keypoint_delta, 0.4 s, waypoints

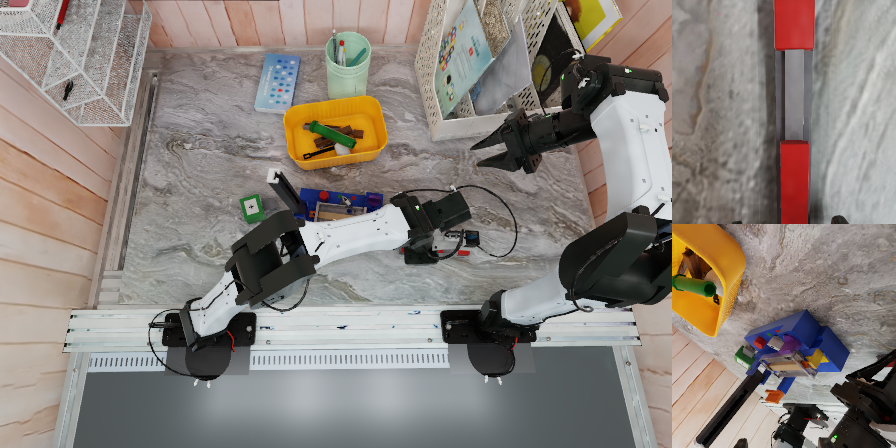R 270 605 331, -66 75 8, 48 51 -72, 31. L 194 785 190, 33 94 0, -3 1 -100, 38. Camera 808, -1 95 30, 100 1 0

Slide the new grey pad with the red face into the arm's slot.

R500474522476447540426429484 L497508500497501523496502473
